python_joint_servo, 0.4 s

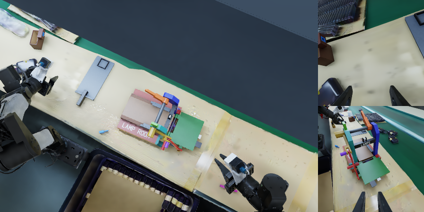R joints 27 50 34 -15 -35 -19, 209 -169 204, 37 83 -41, 91 -40 0, 20. L joints 55 70 24 -6 34 56, 234 558 61, 74 11 -66, -10 -96 -27, 59. Camera 64 -26 1053, 24 12 -96, 45 -89 0
right.servo_j([0.473, 0.867, 0.589, -0.257, -0.607, -0.332])
right.gripper.move(0.020)
left.servo_j([0.961, 1.230, 0.418, -0.100, 0.587, 0.973])
left.gripper.move(0.059)

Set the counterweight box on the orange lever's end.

right.gripper.move(0.021)
left.servo_j([0.999, 1.563, 0.520, 0.308, 0.625, 0.634])
